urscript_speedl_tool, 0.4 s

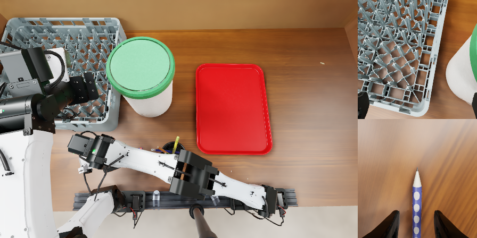R -251 746 86, -21 98 2, -34 -10 93, 33. L -288 488 255, -14 77 62, 98 1 21, 94. Camera 785, 0 95 31, 100 0 0

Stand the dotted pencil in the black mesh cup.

speedl(in_tool([0.006, 0.005, 0.021, 0.00, -0.02, 0.00]), a=5) # right
rq_move(163) # right
speedl(in_tool([0.000, 0.000, 0.000, 0.00, 0.00, 0.00]), a=5) # left
rq_move(0) # left
